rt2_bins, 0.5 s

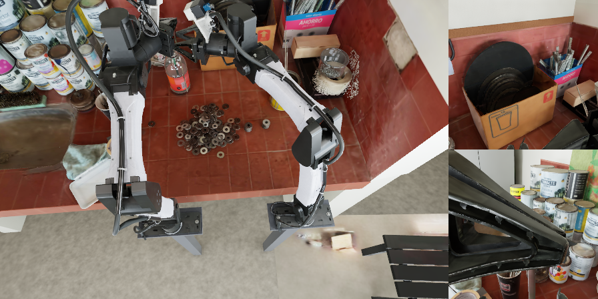R 398 144 439, 28 96 -5, 96 -28 2, 43. L 407 151 487, 86 -51 -9, -51 -86 -3, 2. Camera -198 44 902, 47 -1 -88, -5 -100 -2

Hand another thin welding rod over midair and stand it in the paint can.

0 128 128 128 128 128 128 133 128 128 128 128 129 129 255
